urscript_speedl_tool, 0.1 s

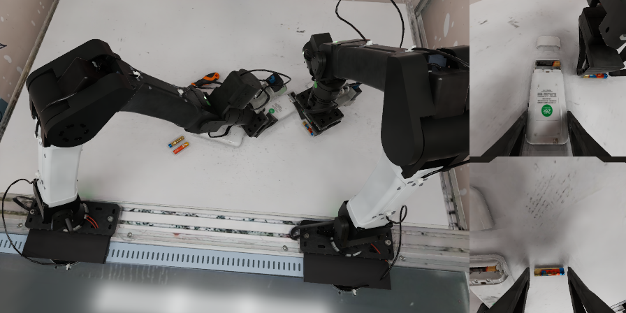R 195 682 377, 2 100 -2, 49 -3 -87, 53. L 84 681 409, 65 66 38, 52 -1 -85, 54. Camera 700, 0 92 39, 100 0 0

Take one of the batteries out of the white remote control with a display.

speedl(in_tool([0.005, -0.012, -0.002, 0.00, 0.00, 0.00]), a=5) # right
rq_move(98) # right
speedl(in_tool([0.000, 0.000, 0.000, 0.00, 0.00, 0.00]), a=5) # left
rq_move(147) # left
